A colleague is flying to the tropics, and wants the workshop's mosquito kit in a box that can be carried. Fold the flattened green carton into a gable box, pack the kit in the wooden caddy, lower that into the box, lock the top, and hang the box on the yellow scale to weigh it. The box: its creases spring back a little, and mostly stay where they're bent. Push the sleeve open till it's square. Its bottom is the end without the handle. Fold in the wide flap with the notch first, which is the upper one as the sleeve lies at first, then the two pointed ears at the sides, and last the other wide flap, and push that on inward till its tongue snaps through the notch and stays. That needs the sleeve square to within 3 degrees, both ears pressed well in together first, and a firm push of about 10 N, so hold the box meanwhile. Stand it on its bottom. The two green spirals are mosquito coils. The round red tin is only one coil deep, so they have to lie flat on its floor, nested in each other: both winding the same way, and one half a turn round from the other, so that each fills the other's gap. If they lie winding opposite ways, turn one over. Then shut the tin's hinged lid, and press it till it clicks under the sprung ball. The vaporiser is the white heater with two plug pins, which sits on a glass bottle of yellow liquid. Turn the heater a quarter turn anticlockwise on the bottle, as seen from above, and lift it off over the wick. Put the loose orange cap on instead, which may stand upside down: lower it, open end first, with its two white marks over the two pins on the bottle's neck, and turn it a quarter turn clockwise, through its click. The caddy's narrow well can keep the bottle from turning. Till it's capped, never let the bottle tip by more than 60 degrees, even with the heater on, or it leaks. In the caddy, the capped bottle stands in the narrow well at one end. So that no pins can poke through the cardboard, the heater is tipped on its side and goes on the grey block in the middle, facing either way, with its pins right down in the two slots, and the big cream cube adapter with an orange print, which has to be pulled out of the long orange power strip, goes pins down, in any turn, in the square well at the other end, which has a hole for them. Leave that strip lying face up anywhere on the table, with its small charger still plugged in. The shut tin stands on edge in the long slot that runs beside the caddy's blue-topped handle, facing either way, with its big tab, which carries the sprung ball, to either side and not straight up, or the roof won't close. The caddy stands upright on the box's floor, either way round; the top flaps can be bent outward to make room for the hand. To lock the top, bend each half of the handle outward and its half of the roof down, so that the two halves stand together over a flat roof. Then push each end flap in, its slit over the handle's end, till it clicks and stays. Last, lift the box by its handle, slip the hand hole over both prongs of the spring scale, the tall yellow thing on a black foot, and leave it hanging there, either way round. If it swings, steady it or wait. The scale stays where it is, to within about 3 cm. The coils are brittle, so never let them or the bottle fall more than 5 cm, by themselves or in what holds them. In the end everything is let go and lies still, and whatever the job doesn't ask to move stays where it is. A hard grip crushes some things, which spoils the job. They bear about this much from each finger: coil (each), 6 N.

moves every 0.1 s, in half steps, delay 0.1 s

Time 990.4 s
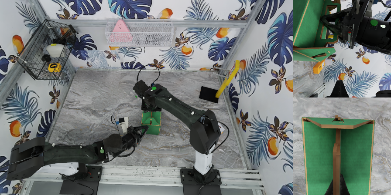C557 R502690358505594534600498490005 L495677323577511563507401509000

L474524502497484510500
L482526513497486510500
L486524513498488508500
L487518511499488506500
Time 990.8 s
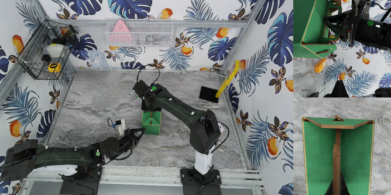C557 R502690358505594534600498491005 L493677321576513564509401509000

L489516512499488506500
L491514509498490504500
L494512506498494504500
L498508504
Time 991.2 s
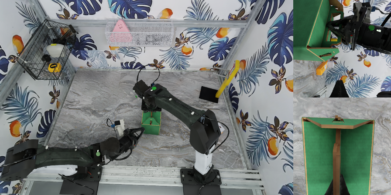C557 R502690358505594534600498491005 L491679322573514567510401510000

L500504500
hold
hold
hold
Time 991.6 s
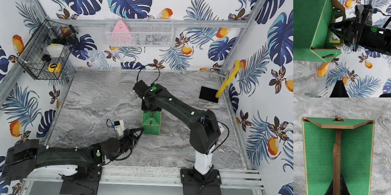C557 R502690358505594534600498491005 L491679323572515568511401511000

R500496500 L469492477503500504500
R500492500 L436486454504500509500
R500486500 L398482479514492537500
R499482502 L378484523524482565500
R499482502501500503533 L369506557528476597500
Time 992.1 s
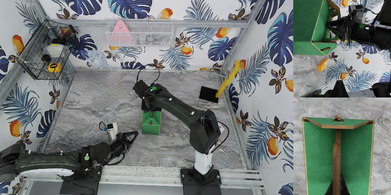C557 R502690358505594534600498491005 L482674317572514568513401507000

R499484502501500503533 L364512563527478614500
R498484504504500502523 L353518557520488624500
R498482508507502504500 L344516550510494628500
R499478511517504502500 L334510542496504625500
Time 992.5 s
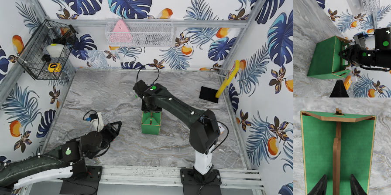C557 R502690356505595531600497493037 L460670329548533581555417501000

R500474513527504501500 L336508530483514620500
R500470513536504501500 L335506520468524610500
R504466514542504502500 L346508508456534599500
R507462517544506503500 L357504500448544579500
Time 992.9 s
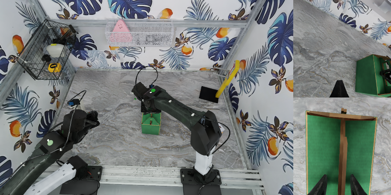C557 R501690356505593537600496495037 L428667339512558581590459515000

R506458523548508503500 L373498495448552563500
R505454528550508504500 L409494492457554543500
R505452528550508504500 L441490491467554528500
R505448528552508505500 L485490490482546513500
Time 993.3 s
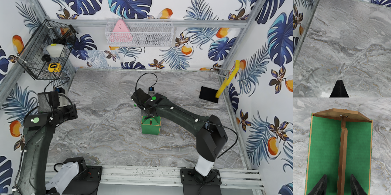C557 R502690355506586550600495496037 L401668342495580560599494516000

R505446528552510505500 L506484489494534506500
R505448528549508506500 L518484492502524501500
R505450528546508507500 L516482495504516500500
R506454526537508507500 L512480499505510498500
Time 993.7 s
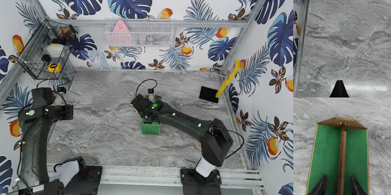C557 R501688356506577563600495496037 L399669341499585553600499503000

R506456523530510507500 L509480500507508499500
R505456521525510509500 L508482502508506498500
R508462515520508509500 L504488500
R509466514517508507500 L503492499
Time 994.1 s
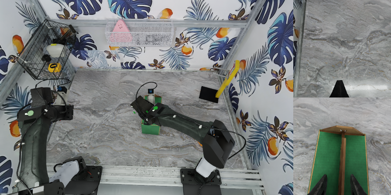C557 R501686357506572569600495496037 L401667341502584555600499498000

R509466512517508507500 L500496500
R508470511514506508500
R505480507509506505500
R503492504
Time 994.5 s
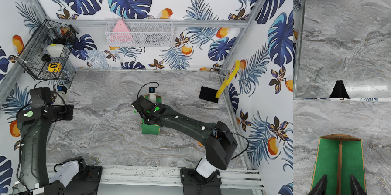C557 R502682358506568573600498494037 L401667341503583556600498497000

hold
hold
hold
R498504499
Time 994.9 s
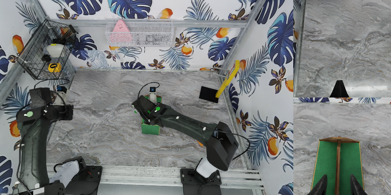C557 R502682359507567574600499492037 L401667341503583556600498497000

R498504499
hold
hold
hold
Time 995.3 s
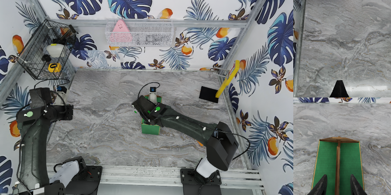C557 R502682359507567574600499492037 L401667341503583556600498497000

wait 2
R497506501498498499482
R496508500500498500482
R496506500500498500470
R496506500500498500480
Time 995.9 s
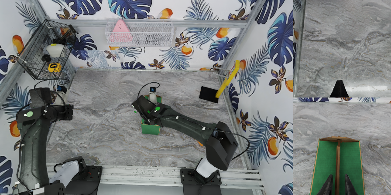C557 R502682359507567574600499492013 L401667341503583556600498497000

R496506500500498500494
R498506499500498500495
R498506499500498500495
R498506499500498500495
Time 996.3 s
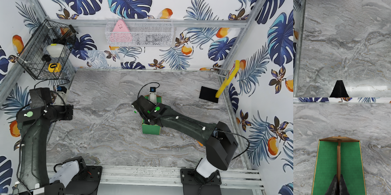C557 R502682359507567574600499492005 L401666341503583556600498497000

R498506499
R498506499
R498506499
R498504499
R498502499
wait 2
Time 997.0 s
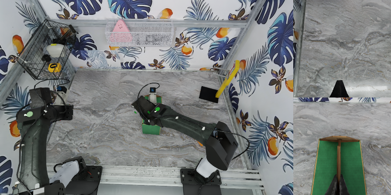C557 R502683359507567574600499492005 L401666341503583556600498497000

R498490499
R498480499
R498470499
R498460499
R503434506
R510408515501502503495
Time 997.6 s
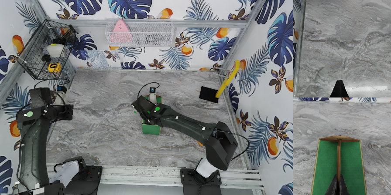C557 R502682358507568573600498493005 L401666341503583556600498497000

R535408544504506502495
R560412573511512506495
R584420597515518506495
R589424605519518503495
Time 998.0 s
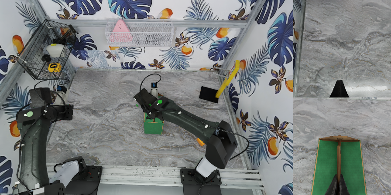C557 R507679362508573568600496492005 L401667341503583556600498497000

R579420606520514506495
R568414605523510508495
R565410608526508512495
R566406610528508511495
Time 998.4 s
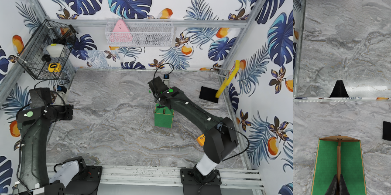C557 R523680374517575564598492483005 L401667341503583556600498497000

R569406612528510511495
R574404612529510509495
R576402611530510507495
R577400610530510507495
